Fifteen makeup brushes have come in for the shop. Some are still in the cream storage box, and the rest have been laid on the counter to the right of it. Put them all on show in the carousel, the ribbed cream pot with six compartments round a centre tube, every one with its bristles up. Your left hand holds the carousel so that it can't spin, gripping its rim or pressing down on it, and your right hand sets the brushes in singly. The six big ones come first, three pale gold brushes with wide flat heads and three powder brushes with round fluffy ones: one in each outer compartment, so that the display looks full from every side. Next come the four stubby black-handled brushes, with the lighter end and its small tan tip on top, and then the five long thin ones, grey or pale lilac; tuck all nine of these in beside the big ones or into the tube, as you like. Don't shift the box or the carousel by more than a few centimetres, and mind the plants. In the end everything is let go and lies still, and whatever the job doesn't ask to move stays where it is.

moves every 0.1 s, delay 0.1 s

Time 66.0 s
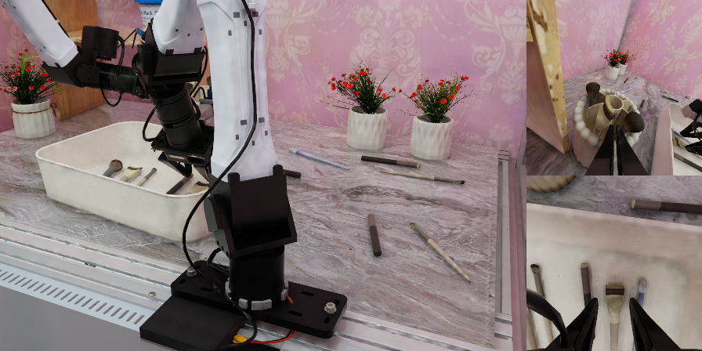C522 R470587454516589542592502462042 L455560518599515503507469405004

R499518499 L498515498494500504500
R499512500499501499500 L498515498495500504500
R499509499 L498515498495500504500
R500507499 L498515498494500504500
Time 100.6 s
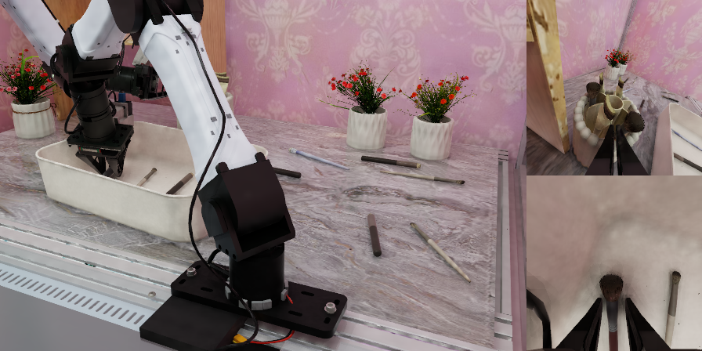C522 R425590471500594535599506484031 L455560518599515503507469405004

R499504502 L499515497495500504500
R500504501 L499515497494500504500
R500504500500499500477 L498515498495500503500
R500504500500499500477 L498515498495500504500
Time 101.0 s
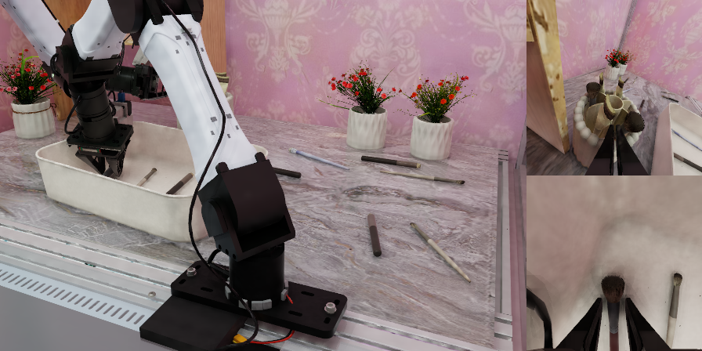C522 R425591471499593536599506486025 L455560518599515503507469405004

R500504499499500500490 L499515497495500504500
R500504499499500500494 L499515497495500504500
R501504499499500500494 L498515498494500504500
R500503499499500500495 L499515497494500504500
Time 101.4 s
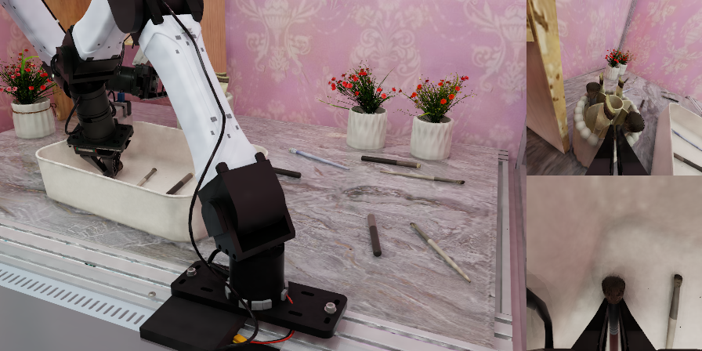C522 R425591471499593537599506486014 L455560518599515503507469405004

R503486499499498500490 L499515498495500504500
R505468498498495500490 L498515498495500504500
R514449505501492501490 L499515498495500504500
R521428513504489503490 L499515497494500504500
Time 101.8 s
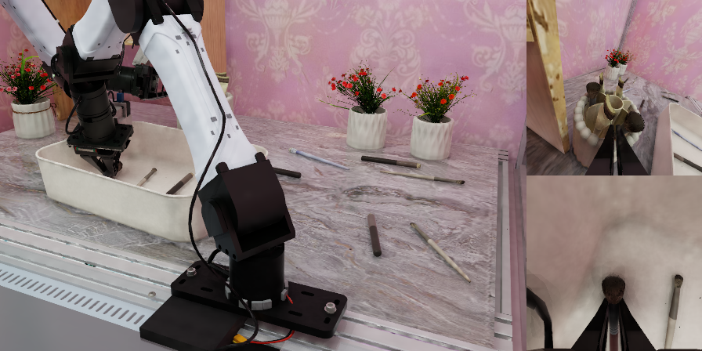C522 R426590470499594533599505490014 L455560518599515503507469405004

R517432516507492504490 L498515497494500504500
R522427523510492505490 L499515497495500503500
R527430525511490504490 L499515497495500504500
R536429528511489503490 L499515497495500504500
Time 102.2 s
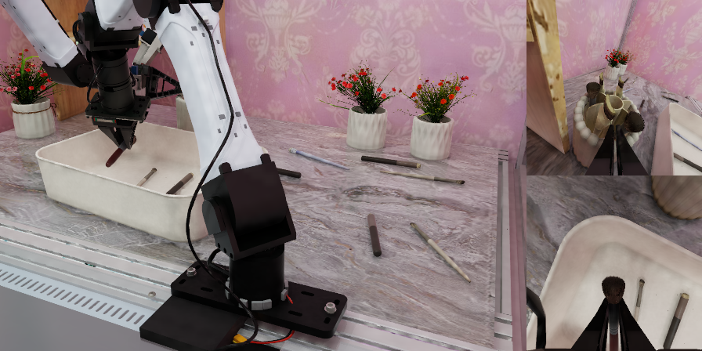C522 R434576476493593537600509497014 L455560518599515503507469405004

R527439523511492503490 L499515498495500504500
R529435525512492503490 L498515498494500504500
R532434525513491501490 L498515497494500504500
R537428530515489501490 L499515497495500504500
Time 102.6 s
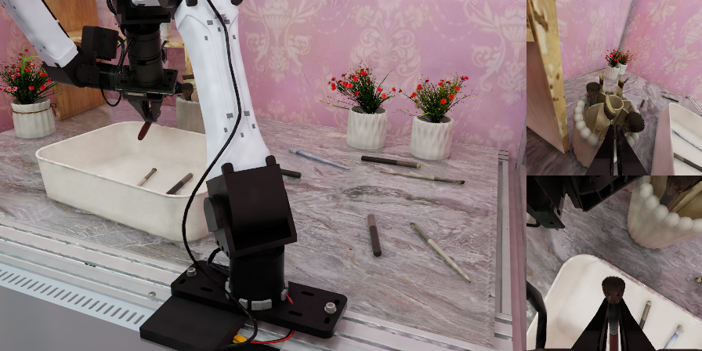C522 R445565484489590542599510504014 L455560518599515503507469405004

R529437523514492501490 L499515497495500503500
R532436523515492500490 L499515497495500503500
R534437523516491499490 L498515498495500504500
R535435526517491498490 L499515498495500504500
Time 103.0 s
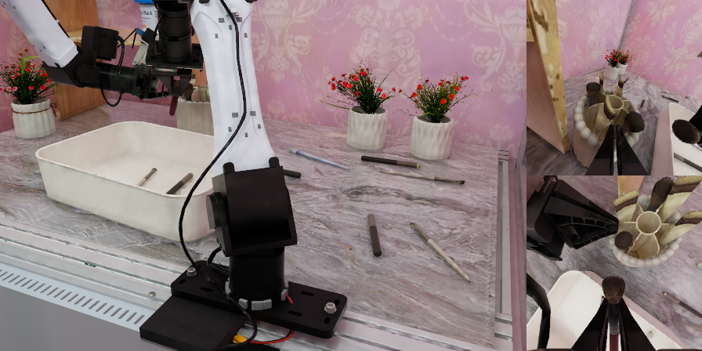C522 R457554492487586549599509511014 L455560518599515503507469405004

R538433527518492498490 L499515497495500504500
R536435525517493497490 L498515497494500504500
R531440521516492497490 L499515498495500504500
R520450514513493497490 L499515498495500504500
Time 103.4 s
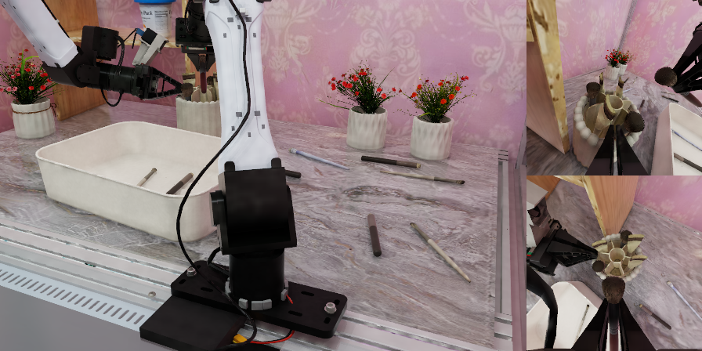C522 R469544501487581557599505516014 L455560518599515503507469405004

R512463508510495498490 L498515498495500504500
R506470504507497499490 L498515498495500503500
R505472504507498500490 L499515498494500504500
R505471505507498500490 L499515497494500504500
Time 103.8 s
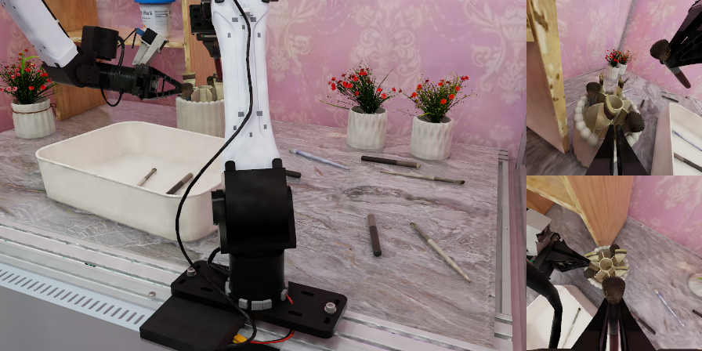C522 R474539504486578561598501520014 L455560518599515503507469405004

R506472506507499500490 L498515497495500504500
R507472506507500500490 L498515498495500504500
R505476504506500500490 L499515497494500504500
R502479503505500500490 L499515497494500504500
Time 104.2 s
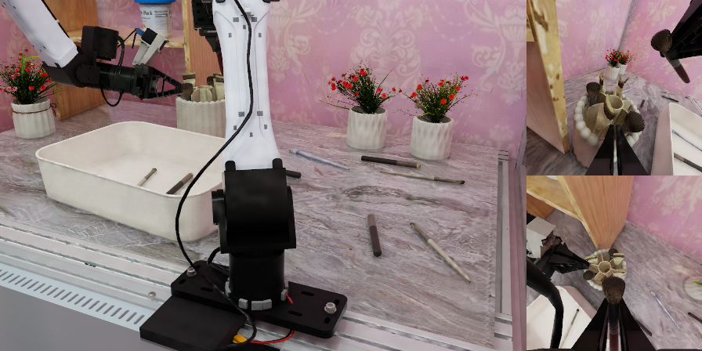C522 R476537505486576563598500521014 L455560518599515503507469405004

R501480502505500501490 L499515498495500504500
R501480502505500501490 L498515498495500504500
R501480502505500501490 L499515498495500503500
R501480502505500501490 L499515498495500503500
R501483502504500501490 L499515497495500504500
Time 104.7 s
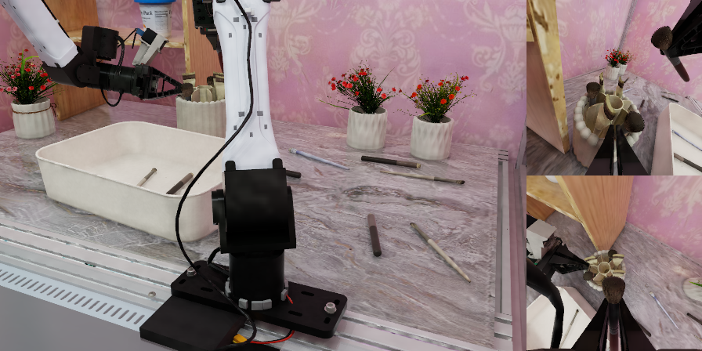C522 R476535505486575564598500521014 L455560518599515503507469405004

R501488500 L499515498495500504500
R500492499 L499515498495500504500
R500494498 L499515497495500504500
R500495498 L498515498494500504500
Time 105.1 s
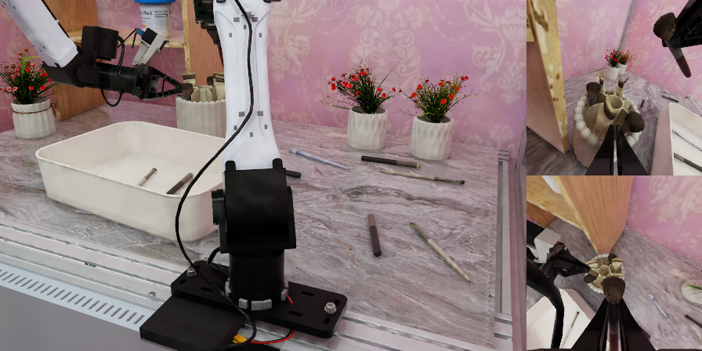C522 R476533506485574565598500521014 L455560518599515503507469405004

R500495498 L498515498494500504500
R500495498 L499515498495500504500
R500497499 L499515497495500503500
L499515498494500504500
L499515498495500504500
